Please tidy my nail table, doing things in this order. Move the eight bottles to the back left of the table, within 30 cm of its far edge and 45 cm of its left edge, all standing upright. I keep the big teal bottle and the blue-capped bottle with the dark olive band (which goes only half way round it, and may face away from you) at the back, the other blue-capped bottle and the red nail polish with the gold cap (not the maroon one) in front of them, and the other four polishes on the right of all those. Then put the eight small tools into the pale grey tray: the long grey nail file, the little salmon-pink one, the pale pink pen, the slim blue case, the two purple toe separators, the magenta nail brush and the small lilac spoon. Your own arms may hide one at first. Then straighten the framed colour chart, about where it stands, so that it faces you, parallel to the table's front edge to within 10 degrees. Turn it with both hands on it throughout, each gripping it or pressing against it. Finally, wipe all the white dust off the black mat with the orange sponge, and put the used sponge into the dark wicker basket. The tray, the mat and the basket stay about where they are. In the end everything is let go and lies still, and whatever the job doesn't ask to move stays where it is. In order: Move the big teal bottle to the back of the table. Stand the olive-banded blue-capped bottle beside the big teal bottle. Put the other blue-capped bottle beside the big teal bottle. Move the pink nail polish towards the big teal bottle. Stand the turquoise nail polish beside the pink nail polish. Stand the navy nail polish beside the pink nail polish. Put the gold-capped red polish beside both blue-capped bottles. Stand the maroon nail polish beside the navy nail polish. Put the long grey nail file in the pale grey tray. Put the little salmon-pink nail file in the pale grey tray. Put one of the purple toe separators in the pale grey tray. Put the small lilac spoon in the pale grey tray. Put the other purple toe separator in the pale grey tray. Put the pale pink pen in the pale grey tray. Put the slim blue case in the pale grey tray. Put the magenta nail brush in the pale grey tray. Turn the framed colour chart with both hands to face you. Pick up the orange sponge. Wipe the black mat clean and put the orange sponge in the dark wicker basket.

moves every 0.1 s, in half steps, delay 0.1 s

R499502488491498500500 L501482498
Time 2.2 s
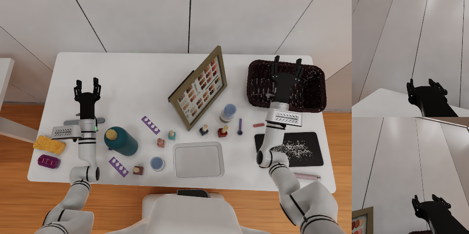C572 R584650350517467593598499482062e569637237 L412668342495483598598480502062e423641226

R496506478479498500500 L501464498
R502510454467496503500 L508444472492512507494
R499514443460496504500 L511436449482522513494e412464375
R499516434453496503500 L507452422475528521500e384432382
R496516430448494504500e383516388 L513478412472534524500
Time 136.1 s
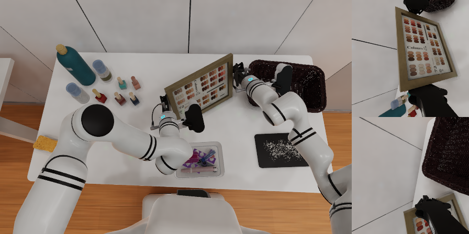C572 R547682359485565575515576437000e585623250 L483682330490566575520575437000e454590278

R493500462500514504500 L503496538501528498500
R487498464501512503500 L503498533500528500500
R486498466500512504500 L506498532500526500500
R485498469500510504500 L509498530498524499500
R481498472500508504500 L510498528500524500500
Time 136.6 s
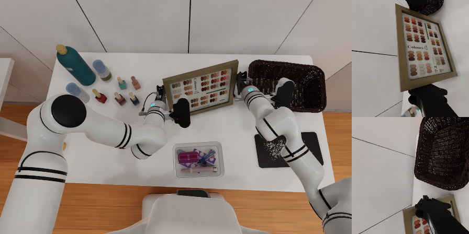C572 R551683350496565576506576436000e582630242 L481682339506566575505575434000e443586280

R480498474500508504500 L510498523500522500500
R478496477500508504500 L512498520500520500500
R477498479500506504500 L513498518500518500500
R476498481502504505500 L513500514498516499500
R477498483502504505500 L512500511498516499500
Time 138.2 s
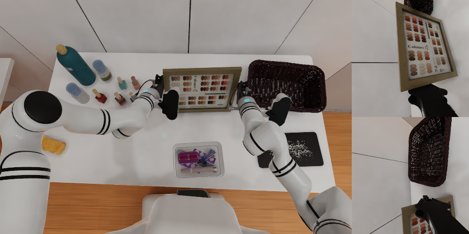C572 R551683342506564576496576436000e578635236 L481682348521566572489575435000e433583280

R527488492 L462490487
R543484479 L450478478
R516466448493496496540 L442462451496498503540e431464481
R489448422487492495540 L433452426493498505540e425450474
R453460430476480494540 L407480428486494513540
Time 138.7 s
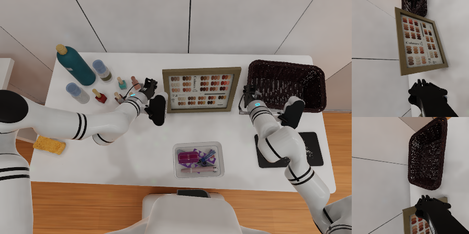C572 R555677334504567574498574433019e585632234 L471676339522568570487573433019e422578277

R442486442464474490533 L385508444483494520532
R431490455461470488520 L378518449479494523520
R430492456461468488509 L380518448479494523509e462462473
R434494458460470490500 L385518448479494523500e464470474
R434494458458470489500 L380522444478490520500
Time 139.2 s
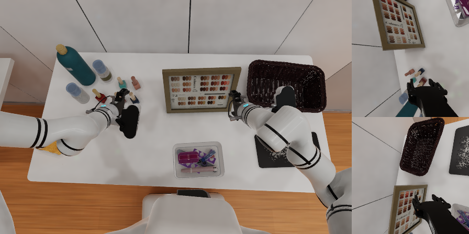C572 R541675319496588548522547415061e582623251 L443679324506581558477558422061e412566272

R434494458459470487500 L380522445480492521500
R430494456461470488500 L381520446479494523500
R432496457462470491500 L383518447479494523500
R437496460463472492500 L386516451482494522500
R453496469472480492500 L385520448480492521500
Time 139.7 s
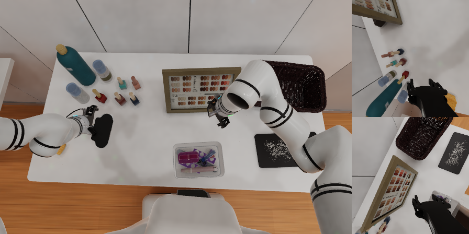C572 R525674308497599512549512414061e567611268 L413685310485590541472536411061e410560269

R465494477480486494500 L383520447479492523500
R481496488490494497500 L387520449479494523500
R490498497 L388522446480496521500
L392522447480496521500e512528515
L393522446480494521500
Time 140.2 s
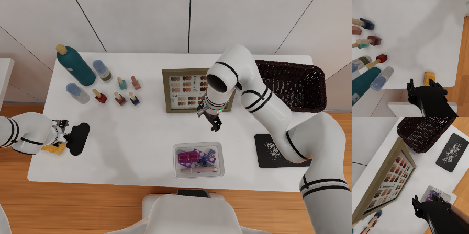C572 R519674304500600500556500417061e558606272 L382690296464591523471512405061e413561271

L421516461485494515500
L445512471490498511500
L476508485495500504500
L489504490
L497502496
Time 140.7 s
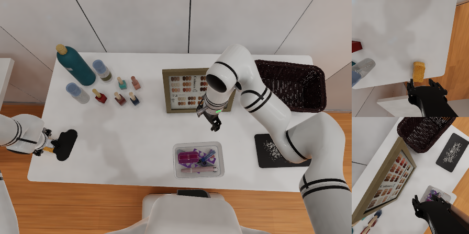C572 R519674304500600500556500417061e558606272 L367693289455588513473501404061e416567274

Le507502504
hold
hold
hold
hold
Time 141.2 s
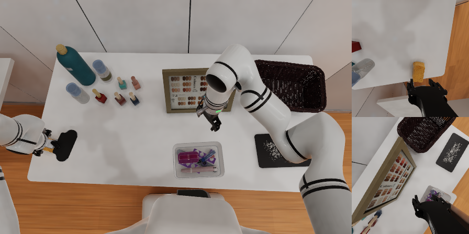C572 R519674304500600500556500417061e558606272 L367693289455588513473500404061e416568274

L505514496
L509526496
L515546492498502499500
L517558493
L511558492
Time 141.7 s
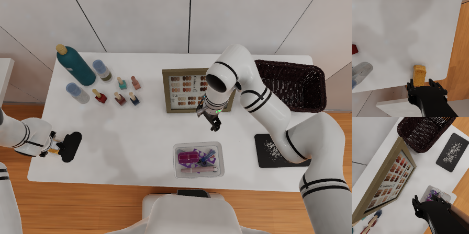C572 R519674304500600500556500417061e558606272 L369699288455588513472501404061e415573275

L505550496
L501532498
L502522496
L501510498500500500460
L501504498500500500460
